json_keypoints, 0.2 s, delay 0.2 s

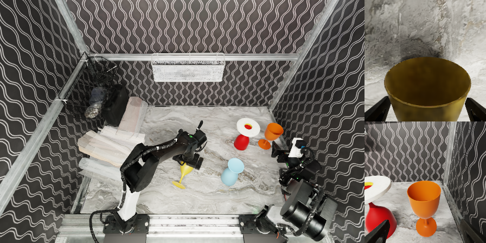R 324 -447 179, 99 -3 -10, -3 -100 -2, 95. L 277 26 57, 6 -3 -100, -40 -92 1, 95. Camera -120 56 908, 63 0 -78, 0 -100 0
{"right": {"points": [204.1, -444.4, 190.8, 325.1, -390.1, 180.5, 322.0, -504.7, 178.0]}, "left": {"points": [270.5, 29.5, 176.6, 254.2, -26.9, 57.2, 300.3, 78.7, 56.6]}}

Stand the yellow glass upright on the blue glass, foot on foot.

{"right": {"points": [204.1, -444.4, 191.0, 325.1, -389.5, 180.5, 321.9, -505.2, 177.9]}, "left": {"points": [271.1, 30.6, 162.0, 254.6, -25.4, 42.4, 300.6, 80.4, 42.1]}}
